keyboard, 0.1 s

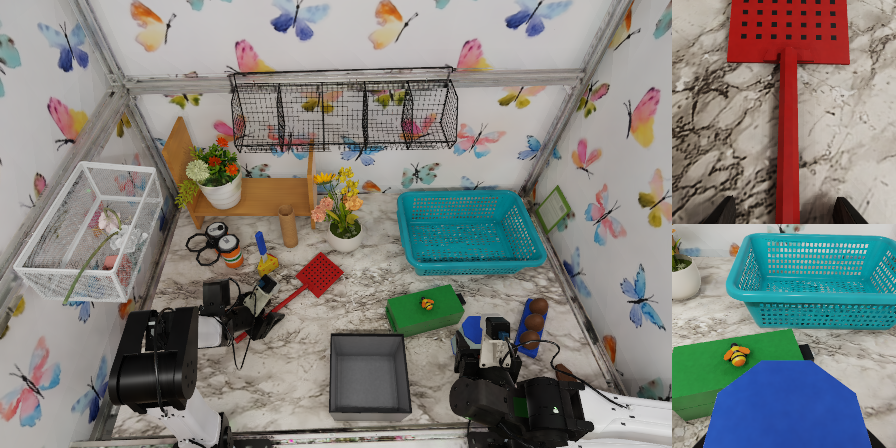R 270 719 315, -1 35 94, 100 -1 1, 62. L -171 872 456, 57 63 53, 69 -1 -72, 54. Camera 886, -1 76 65, 100 1 0

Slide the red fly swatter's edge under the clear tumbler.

R> x41 L> x40
